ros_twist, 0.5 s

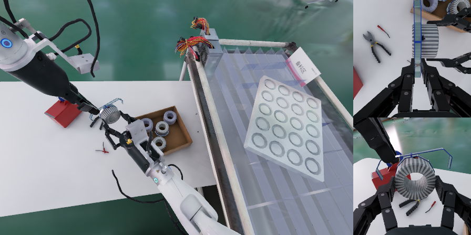R 425 125 196, 78 61 -13, 59 -79 -16, 62. L 428 173 237, 6 -29 -96, -77 -62 14, 10. Camera 147 -4 717, 46 -18 -87, -9 -98 15

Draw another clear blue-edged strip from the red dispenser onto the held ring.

right_twist: {linear: {x: 0.000, y: 0.000, z: 0.000}, angular: {x: 0.00, y: 0.00, z: 0.00}}
right_gripper: {position: 0.045}
left_twist: {linear: {x: 0.000, y: 0.001, z: -0.002}, angular: {x: 0.00, y: 0.01, z: -0.01}}
left_gripper: {position: 0.022}
